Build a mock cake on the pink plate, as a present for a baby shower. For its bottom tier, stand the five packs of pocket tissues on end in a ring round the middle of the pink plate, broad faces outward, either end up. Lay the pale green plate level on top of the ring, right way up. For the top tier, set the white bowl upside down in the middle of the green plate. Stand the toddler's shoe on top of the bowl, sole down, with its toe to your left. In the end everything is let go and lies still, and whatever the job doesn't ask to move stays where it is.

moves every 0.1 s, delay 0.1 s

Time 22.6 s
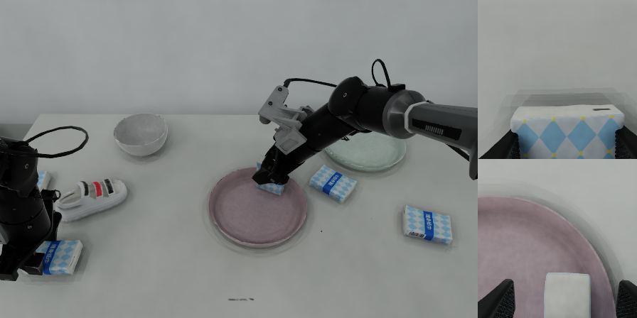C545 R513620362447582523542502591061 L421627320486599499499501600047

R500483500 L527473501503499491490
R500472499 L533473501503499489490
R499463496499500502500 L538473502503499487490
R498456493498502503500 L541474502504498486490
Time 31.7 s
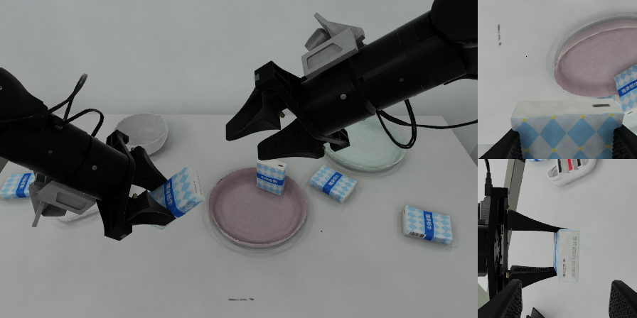C545 R502566319423562515564574521053 L480588318561577520474496597047

L518482503501496489490
L513487504501497492490
L511488503501498494490
L510489503501498494490
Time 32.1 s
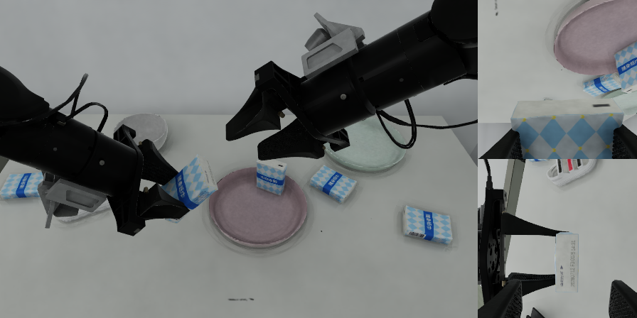C545 R502566319423562515564574521053 L482586318563575521473496596047

L510489503500498494490
L510489504500498494490
L508490503500498495490
L506492503501498496490
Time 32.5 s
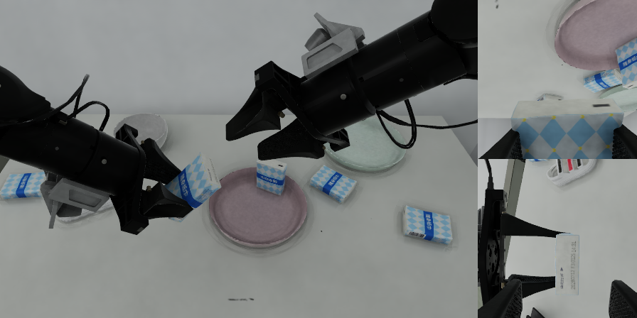C545 R502566319423562515564574521053 L483585318565573521472498596047

L503494503
L502496502
L501498501
hold
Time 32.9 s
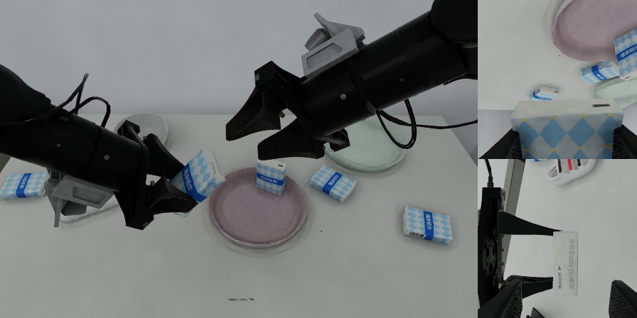C545 R502566319423562515564574521053 L484584319566571523470497595047

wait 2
R498502501
R497503501
R491508502500501499500
R485514503
R480520506
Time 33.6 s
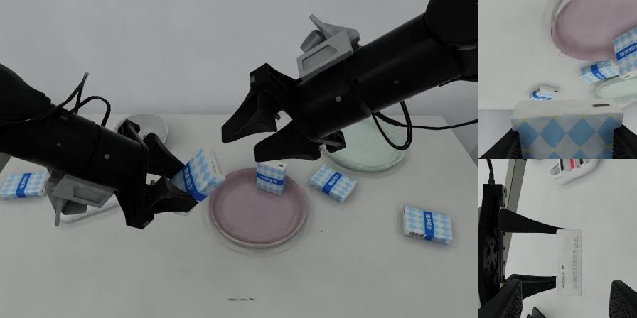C545 R499567319423562515564574521053 L484583319566571523470497595047

R479524508
R480525508
R481523507
R485518506
